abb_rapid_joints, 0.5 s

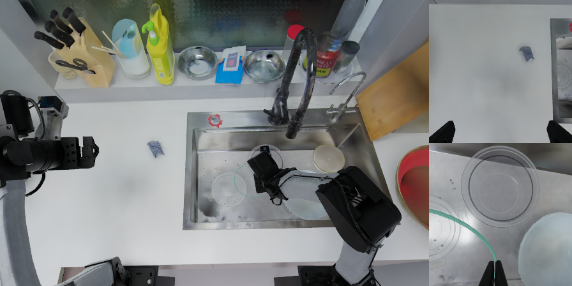R joints 35 111 50 -9 19 24, 329 -152 -44, 44 -10 -89, 9 -98 15, 4. L joints 14 75 98 -85 7 11, 268 357 312, 49 0 -87, 2 -100 1, 95. Camera 0 21 861, 46 2 -89, 0 -100 -2
T_ROB_R: MoveAbsJ [34.7,111.4,49.6,-9.5,19.4,23.6], vmax, fine, tool0;
T_ROB_R: g_MoveTo 3.6;
T_ROB_L: MoveAbsJ [14.0,75.5,98.4,-84.7,6.7,10.5], vmax, fine, tool0;
T_ROB_L: g_MoveTo 94.6;

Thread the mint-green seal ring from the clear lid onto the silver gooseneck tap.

T_ROB_R: MoveAbsJ [25.8,84.8,32.3,9.3,31.5,16.3], vmax, fine, tool0;
T_ROB_R: g_MoveTo 0.0;
